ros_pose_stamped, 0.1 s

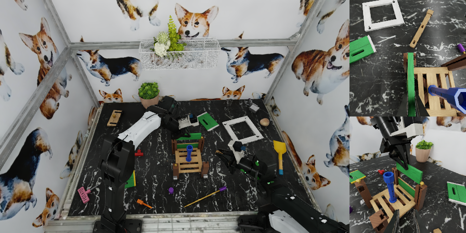R 254 -141 178, 64 75 -17, 76 -65 0, 20. L 365 -10 162, -1 -70 -72, -100 -1 2, 8. Camera -130 61 891, 64 -1 -76, -3 -100 -1
right_pose: {position: {x: 0.2542, y: -0.1407, z: 0.1779}, orientation: {x: -0.695, y: -0.321, z: -0.583, w: 0.271}}
right_gripper: {position: 0.0204}
left_pose: {position: {x: 0.3646, y: -0.0103, z: 0.1619}, orientation: {x: 0.661, y: -0.649, z: 0.260, w: 0.272}}
left_gripper: {position: 0.0077}

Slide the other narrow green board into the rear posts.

right_pose: {position: {x: 0.2542, y: -0.1407, z: 0.1778}, orientation: {x: -0.695, y: -0.322, z: -0.583, w: 0.271}}
right_gripper: {position: 0.0200}
left_pose: {position: {x: 0.3674, y: -0.0077, z: 0.1620}, orientation: {x: 0.662, y: -0.648, z: 0.260, w: 0.274}}
left_gripper: {position: 0.0000}
